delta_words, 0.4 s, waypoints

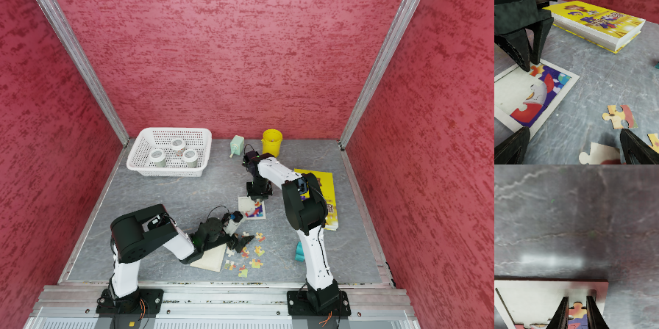R 55 850 496, -1 100 -2, 100 2 7, 17. L 0 847 367, 77 41 48, 55 -5 -84, 93. Camera 866, 1 78 63, 100 -1 0

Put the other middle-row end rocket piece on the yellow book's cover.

R down 3 near 1 tipaway 0 close 17 L left 2 down 9 near 4 tipnear 1 cw 1 tipleft 1 open 1
